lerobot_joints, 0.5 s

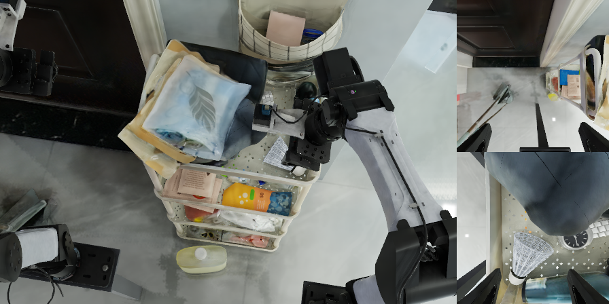R joints 22 92 75 -65 -22 -66, 269 -112 369, -1 41 -91, 100 -1 -2, 73. L joints 13 76 98 -85 6 12, 268 336 530, 46 1 -89, 1 -100 -1, 95. Camera -78 -53 1299, 32 5 -95, 16 -99 0
{"right_j1.pos": 21.6, "right_j2.pos": 91.5, "right_j3.pos": 75.3, "right_j4.pos": -64.9, "right_j5.pos": -22.1, "right_j6.pos": -65.6, "right_grip.pos": 77, "left_j1.pos": 13.2, "left_j2.pos": 75.9, "left_j3.pos": 97.8, "left_j4.pos": -85.0, "left_j5.pos": 5.8, "left_j6.pos": 11.6, "left_grip.pos": 100}

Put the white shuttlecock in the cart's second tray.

{"right_j1.pos": 24.5, "right_j2.pos": 93.2, "right_j3.pos": 67.6, "right_j4.pos": -54.2, "right_j5.pos": -21.0, "right_j6.pos": -62.1, "right_grip.pos": 82, "left_j1.pos": 13.2, "left_j2.pos": 75.9, "left_j3.pos": 97.8, "left_j4.pos": -85.0, "left_j5.pos": 5.8, "left_j6.pos": 11.6, "left_grip.pos": 100}
